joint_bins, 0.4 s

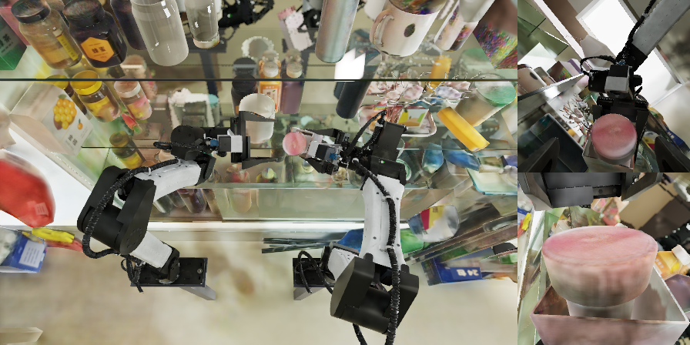R joints -17 61 48 -34 -73 -86, 267 -146 361, 48 85 -21, 73 -26 64, 61. L joints -26 89 43 84 70 4, 233 -56 424, -17 -96 21, -78 0 -63, 82. Camera -129 -29 951, 47 1 -88, 1 -100 0

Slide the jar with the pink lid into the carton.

128 128 128 128 128 129 161 135 131 123 137 129 125 225
